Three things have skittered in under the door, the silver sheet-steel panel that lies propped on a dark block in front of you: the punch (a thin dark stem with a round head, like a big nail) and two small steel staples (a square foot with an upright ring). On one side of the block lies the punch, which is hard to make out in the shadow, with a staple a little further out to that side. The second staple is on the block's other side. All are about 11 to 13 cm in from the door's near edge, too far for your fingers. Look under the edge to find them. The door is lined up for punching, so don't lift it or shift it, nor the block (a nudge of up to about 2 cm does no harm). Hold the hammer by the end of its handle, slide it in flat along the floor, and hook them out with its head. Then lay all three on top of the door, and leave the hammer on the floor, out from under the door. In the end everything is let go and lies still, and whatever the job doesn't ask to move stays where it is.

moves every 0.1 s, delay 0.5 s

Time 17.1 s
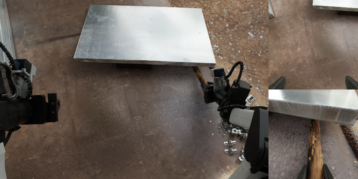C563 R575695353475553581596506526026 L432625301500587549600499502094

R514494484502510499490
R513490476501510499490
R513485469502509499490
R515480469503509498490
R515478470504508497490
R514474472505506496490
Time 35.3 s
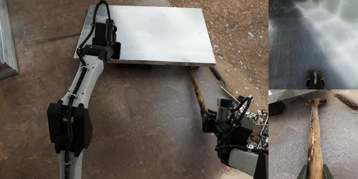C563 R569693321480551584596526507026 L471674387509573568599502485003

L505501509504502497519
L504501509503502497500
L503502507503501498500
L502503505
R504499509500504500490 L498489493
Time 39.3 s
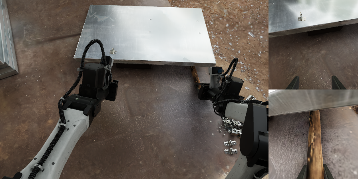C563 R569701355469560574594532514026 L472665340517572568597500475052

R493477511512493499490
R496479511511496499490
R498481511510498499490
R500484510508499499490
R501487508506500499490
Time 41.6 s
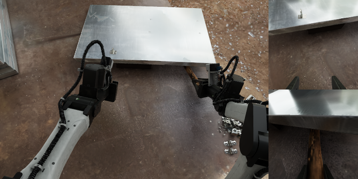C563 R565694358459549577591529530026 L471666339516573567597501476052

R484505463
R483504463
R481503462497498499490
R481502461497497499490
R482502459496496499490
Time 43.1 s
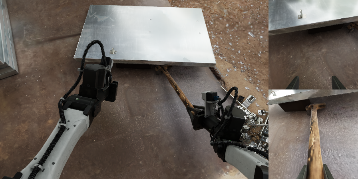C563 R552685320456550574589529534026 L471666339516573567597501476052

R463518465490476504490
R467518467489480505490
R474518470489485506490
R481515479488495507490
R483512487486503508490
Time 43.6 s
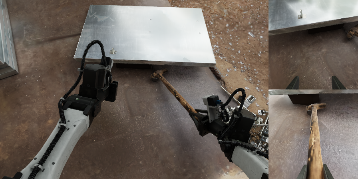C563 R553685316448551568585523548026 L471666339516573567597501476052

R485511492485508509490
R492511497486512508490
R505514499489514506490 L512507496500502500500
R517516500492514504490 L525515492500503500500
R523517501493514502490 L531520489500504500500
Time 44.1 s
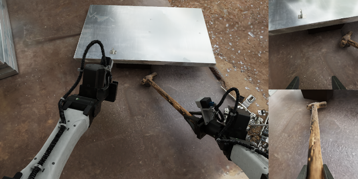C563 R546685314441552561579524556026 L471666339516573567597501476052

R529518502495514499490 L533522490501503499500
R533519503496514497490 L530520494502502499500
R532520501496512496490 L527518497503501498500
R525521499496509497490 L518512500503500498500
R523521498496507496490 L514509502503499498500
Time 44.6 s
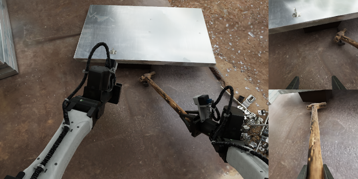C563 R544684315443551564582534546026 L478670336519574564596501471052

R522521497495507495490 L513507502503499498500
R522520496495507494490 L514509501503499498500
R522521496495507493490 L513510500
R522521496495507493490 L509509501502499499500
R522521496494507493490 L507506502
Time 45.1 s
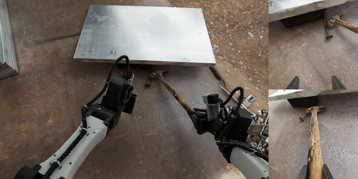C563 R552684318451551571587531539026 L489676332522575563594501465052

R523520496494507493490 L506506502
R522520496494507493490 L507506501
R523520496494507493490 L507508501501499499500
R521520496493507494490 L505507501
R520520496493507495490 L502505502
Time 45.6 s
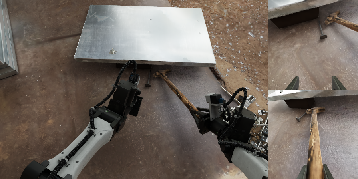C563 R555684318454551573589527538026 L494679331524574563593501464052

R518520496493507495490 L500504502
R517520496492507496490 L500503503
R517520496492507496490 L500503503
R516520496492507496490 L500503503
R514519496492506497490 L500503502
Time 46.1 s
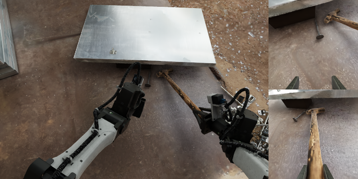C563 R557684318456551574590523538026 L497680330524574563593501463052

R512519496492506498490 L500502501
R511518495492506498490
R510516495493506498490
R509515495493506498490
R508514495493506498490
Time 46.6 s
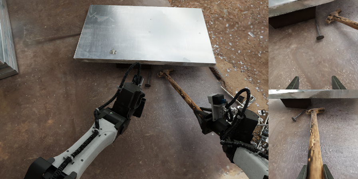C563 R558684318456551574590521538026 L496681331524573564593501464052

R508512496494506498490
R508511496494506498490
R507511496494506498490
R506509497495505499490
R504507497496504500490
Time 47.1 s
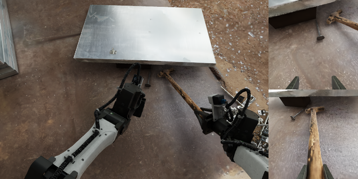C563 R559685318457552574590522538026 L497681331524573564593501464052

R502505497497502500490
R501503498
R499502498
hold
hold
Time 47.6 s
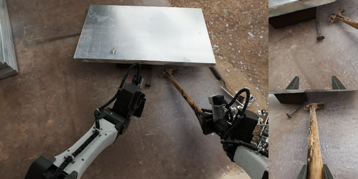C563 R561687318461555573592521534026 L497681331524573564593501464052

hold
hold
hold
hold
hold
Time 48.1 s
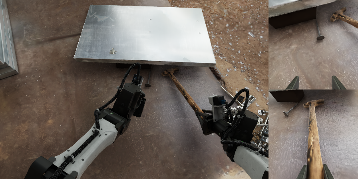C563 R561688318462557573592521532026 L497681331524573564593501464052

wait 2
L508508510500498500500
L516515520500495500500
L518514524501494500500
L522504533504492498500
L523496539507491496500
L522492538507491495500
L520499536506491496500
L520504536505491497500
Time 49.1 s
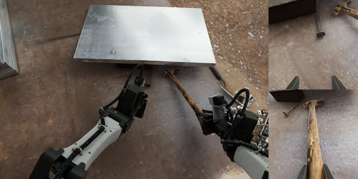C563 R561688318462557573592521532026 L499690332520577560594502466052

L518502533505492497500
L514506532504494497500
L510508532504496497500
L508507533504497497500
L506507531504498498500
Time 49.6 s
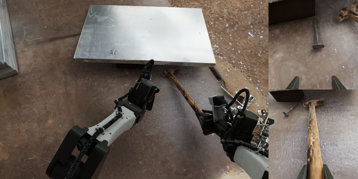C563 R561688318462557573592521532026 L507695343515576564597502474052

L504499523504498498500
L499498516503498499500
L496498511502498499495
L496498510502498500495
L496498509502498500493
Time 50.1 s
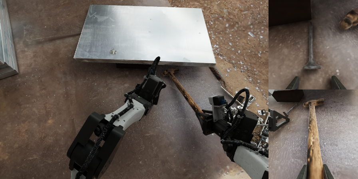C563 R561688317462557573592521532026 L513703353514574565597501477052

L495498509501498500493
L496498508501499500493
L497498506501499500493
L498498503500500500493
L501498501500500500493
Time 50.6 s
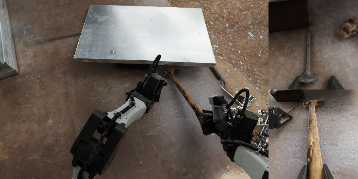C563 R561688317462557573593521531026 L513703354515574566597501477045

L502498500500501500493
L502499499500501500493
L501499499500501500493
L501499499500501500493
L501499499500501500495
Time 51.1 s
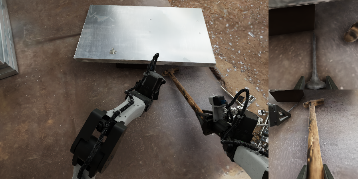C563 R561688317462557573593521531026 L512702356514573567598501479031

L501499499500501500495
L501490487500501500506
L501481475
L500466469
L500451467
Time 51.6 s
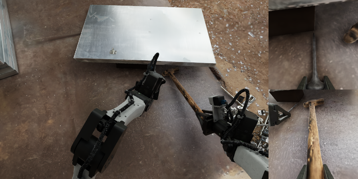C563 R561688317462557573593521531026 L512702356514573567598501479027

L502434478
L499426487502498498500
L495426492500497499500
L495425495500497499500
L494444493500497500500
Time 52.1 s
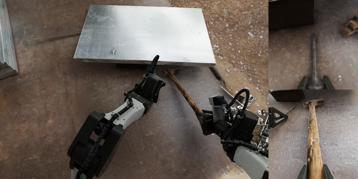C563 R561689317462557573593521531026 L512698350514574566597502477027

L493465490499497500500
L492484489498497501500
L494490491498497500500
L496487494
L497485496502498498500
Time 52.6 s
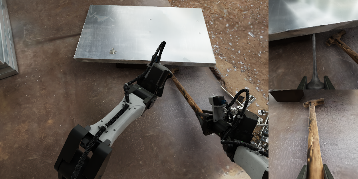C563 R561689317462557573593521531026 L514674350515572568597501477027

L498484497502498498500
L500484498503499498500
L500489498
L501496499
hold
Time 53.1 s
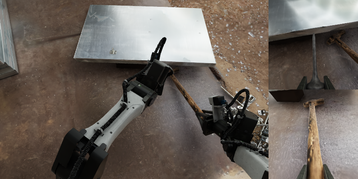C563 R561689317462557573593521531026 L512674348513575565598503478027

L501504500
L501504500
L500504500
L500504500
L500504500
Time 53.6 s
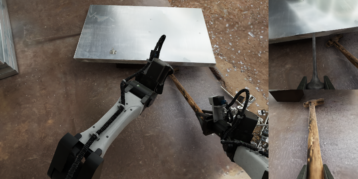C563 R561689317462557573592521531026 L512669348513573568598501479027

L500504500
L500504500
L500503500
L493502513
L486500526
L486500529
L483499538500502500500
L483503539499504501500
L489506532498505501500
L488508532497506501500
L487508533497506501500
L489508530497506501500
L485509532497505501500
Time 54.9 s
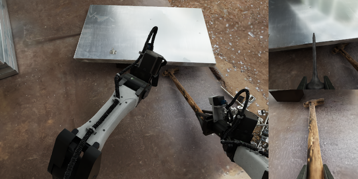C563 R561689317462557573592521531026 L505665359513570571598500482027

L484509533496506501500
L488510529497506501500
L486512530496506501500
L484515531496506502500
L489515526496506501500
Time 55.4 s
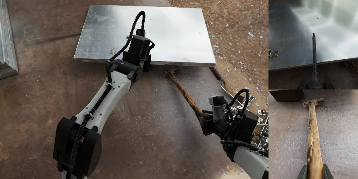C563 R561689317462557573592521531026 L499664371513569571598501482027

L490526519495505501500
L493535513494505501500
L499539511495505501500
L501540509496505501500
L501537508498504500500
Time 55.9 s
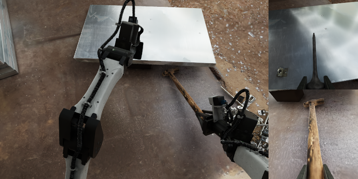C563 R561689317462557573592521531026 L492662385514567573598501480027

L501536509499504499500
L500530509499503499500
L500522509500503499500
L500517508500503499523
L500515507500503499523
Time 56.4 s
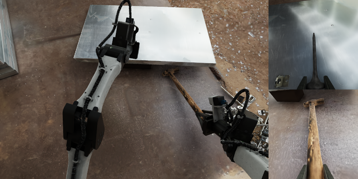C563 R561689317462557573592521531026 L490671387514570570598502479027

L500517506499503499514
L499518505499503499500
L499518504498503500500
L499514502
L501508500
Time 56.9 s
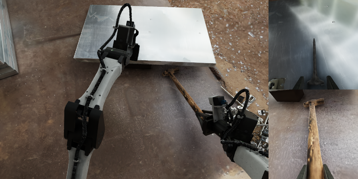C563 R561689317462557573592521531026 L491674388514570570598501479049

L500489490
L497473480
L496469478
R495498493501494497490 L489462470501499500500
R490498485502489494490 L484457467502498499500
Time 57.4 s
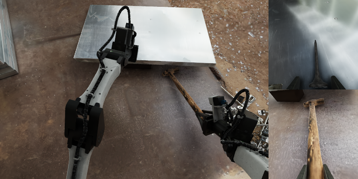C563 R561689317462557573592522531026 L490680389516571568597501476050

R488498482502487493490 L484455470503498499500
R482497478502483493490 L477456474505496499507
R477497476503480493490 L470463476506494498507
R473497476504478493490 L466471474505493499500
R464496476504477494490 L463471475506492499505
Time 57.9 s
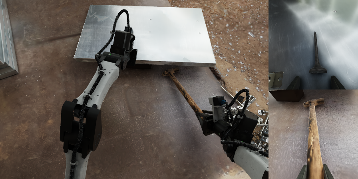C563 R562689317462558573593519533026 L488679381516574566597501476050

R457495477505476495490 L464468477508492498505
R452494478505476497490 L466466477508493498500
R443494481505479499490 L466465477508492498505
R439492486505483500490 L465467477508492499505
R440490490506487502490 L467471476508493499500
